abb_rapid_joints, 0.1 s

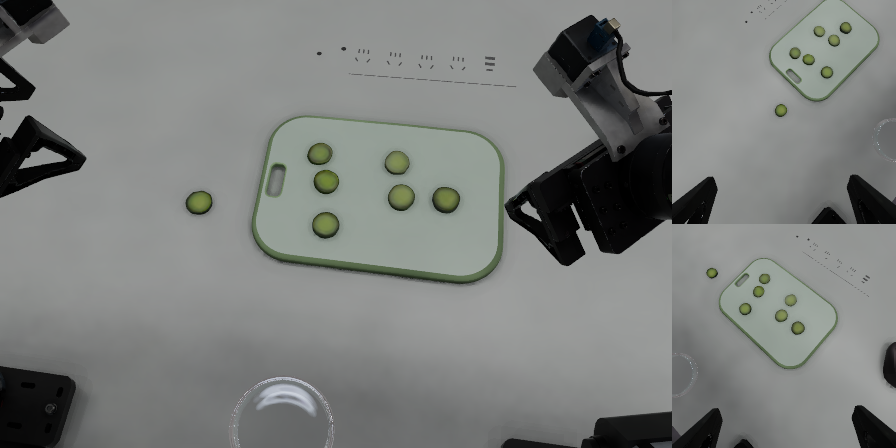R joints 13 55 66 -71 -19 -24, 200 -216 247, 39 43 -81, 69 -73 -5, 95. L joints -13 56 67 -72 20 25, 197 217 247, 38 -42 -82, -70 -72 4, 95. Camera -98 -79 723, 44 7 -89, 14 -99 -1
T_ROB_R: MoveAbsJ [13.5,55.2,66.2,-70.5,-19.0,-24.2], vmax, fine, tool0;
T_ROB_R: g_MoveTo 94.6;
T_ROB_L: MoveAbsJ [-12.5,55.6,66.7,-71.6,19.5,25.4], vmax, fine, tool0;
T_ROB_L: g_MoveTo 94.6;

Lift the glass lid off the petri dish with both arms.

T_ROB_R: MoveAbsJ [31.8,52.5,55.8,-55.3,-23.8,-27.5], vmax, fine, tool0;
T_ROB_L: MoveAbsJ [-31.7,52.5,56.1,-56.2,24.1,27.2], vmax, fine, tool0;
